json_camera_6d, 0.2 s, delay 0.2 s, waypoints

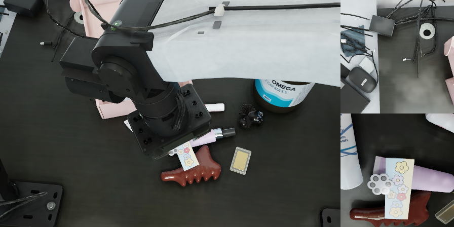R 15 43 523, 21 44 87, 89 -46 2, 42. L -297 -235 415, 5 0 100, 100 7 -5, 92. Camera 556, 0 -46 -89
{"right": {"position": [0.015, 0.043, 0.523], "rotation": [-0.408, -0.774, 0.485, 0.889, -0.457, 0.019], "gripper": 0.042}, "left": {"position": [-0.297, -0.235, 0.415], "rotation": [0.074, -0.997, -0.002, 0.996, 0.074, -0.053], "gripper": 0.092}}

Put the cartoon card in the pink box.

{"right": {"position": [0.018, 0.048, 0.517], "rotation": [-0.362, -0.818, 0.448, 0.915, -0.403, 0.005], "gripper": 0.042}, "left": {"position": [-0.297, -0.236, 0.415], "rotation": [0.074, -0.997, -0.004, 0.996, 0.074, -0.053], "gripper": 0.092}}
